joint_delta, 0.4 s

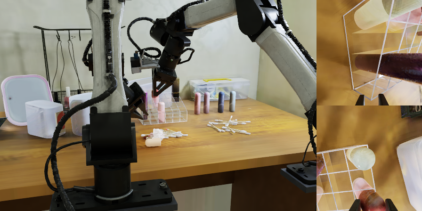R joints 27 134 121 -51 -6 -57, 488 46 90, 33 29 -90, 94 -12 31, 26. L joints -3 106 54 -5 36 -20, 398 106 38, 40 -61 -68, -7 -76 65, 15. Camera -484 261 292, 94 -22 -25, -22 -97 0

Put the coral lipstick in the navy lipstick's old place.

R499435496485496500494 L500500500500500500499
